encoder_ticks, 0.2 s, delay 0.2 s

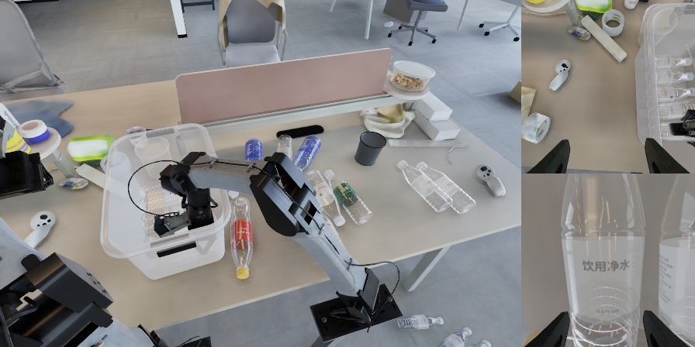R joints 45 134 113 -75 -17 -47, 266 112 50, -28 13 -95, 96 6 -27, 69. L joints 35 92 116 -85 17 28, 305 387 339, 54 3 -84, 6 -100 1, 70. Camera -115 45 719, 65 -18 -74, -26 -97 0
2565,3577,3334,1198,1853,1508,69,2451,3090,3364,1077,2242,2362,70

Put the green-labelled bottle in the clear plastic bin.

2565,3570,3334,1198,1853,1508,70,2451,3090,3364,1077,2242,2362,70
